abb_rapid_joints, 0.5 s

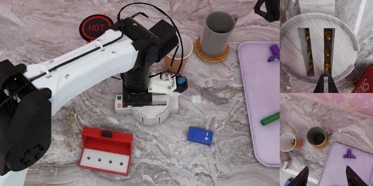R joints 2 101 105 -61 -10 -17, 438 -270 260, 52 18 -84, 33 -94 1, 64. L joints -43 124 103 -70 0 45, 302 25 74, 0 2 -100, -100 -3 0, 8. Camera -5 1 723, 45 2 -89, 1 -100 -2
T_ROB_R: MoveAbsJ [1.5,101.1,104.6,-61.1,-10.0,-16.7], vmax, fine, tool0;
T_ROB_R: g_MoveTo 63.9;
T_ROB_L: MoveAbsJ [-42.6,123.8,102.6,-69.6,0.1,45.5], vmax, fine, tool0;
T_ROB_L: g_MoveTo 8.0;

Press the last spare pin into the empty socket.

T_ROB_R: g_MoveTo 64.1;
T_ROB_L: MoveAbsJ [-42.9,124.2,102.2,-68.9,0.3,45.6], vmax, fine, tool0;
T_ROB_L: g_MoveTo 0.0;
